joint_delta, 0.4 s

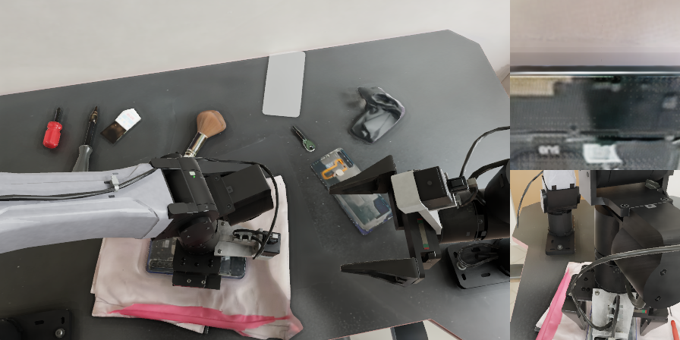R joints 79 40 17 16 -5 -1, 41 -95 208, 11 98 -15, 99 -11 -1, 91. L joints -75 107 69 -51 1 28, 87 84 18, -1 0 -100, -97 22 1, 86. Camera -80 32 667, 42 -7 -91, -16 -99 0

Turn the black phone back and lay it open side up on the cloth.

R500500500500500500501 L517426512435516519506
